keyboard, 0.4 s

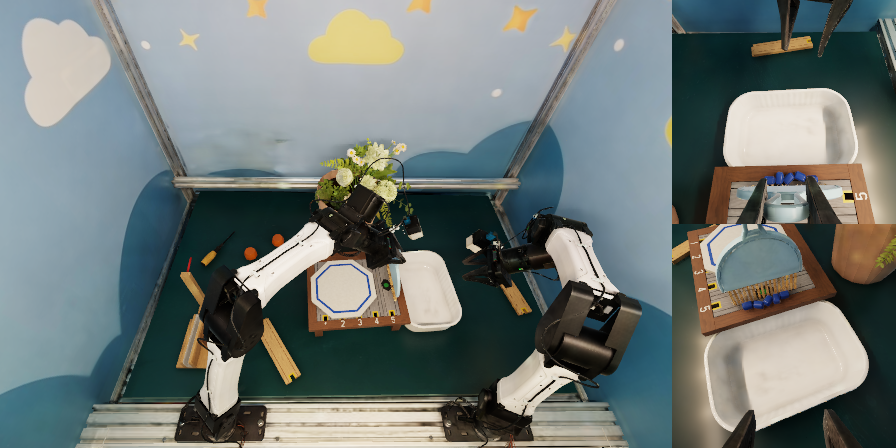R 351 703 440, -72 67 18, 26 1 97, 48. L 168 661 452, 77 64 8, 7 4 -100, 24. Camera 890, 1 77 64, 100 -2 0

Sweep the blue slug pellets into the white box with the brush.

L> d28 r1 w3 x24
